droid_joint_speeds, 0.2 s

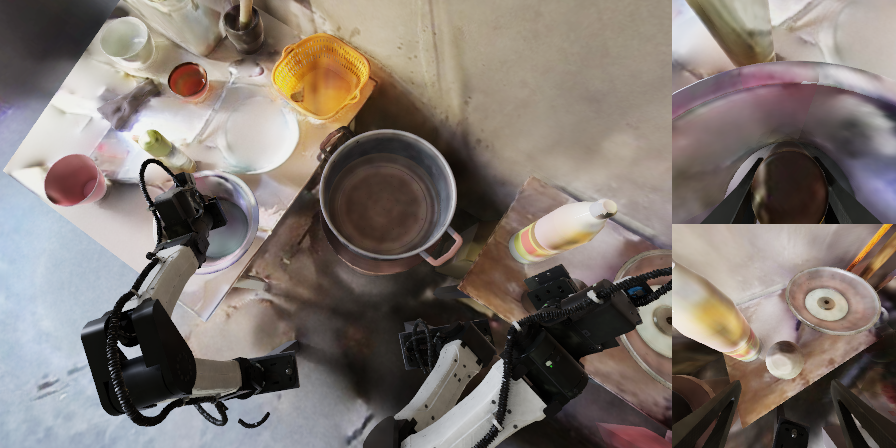R joints -59 34 44 -55 14 7, 68 -422 207, 14 -72 -68, -96 -27 9, 93. L joints 9 103 51 1 0 -1, 424 294 36, 62 9 -78, 16 -99 1, 49. Camera 131 -33 826, 23 1 -97, -16 -99 -5

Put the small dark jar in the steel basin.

[0.00, 0.00, 0.00, 0.00, 0.00, 0.00, 0.00, -0.01, 0.01, 0.00, 0.00, -0.02, -0.02, 0.92]
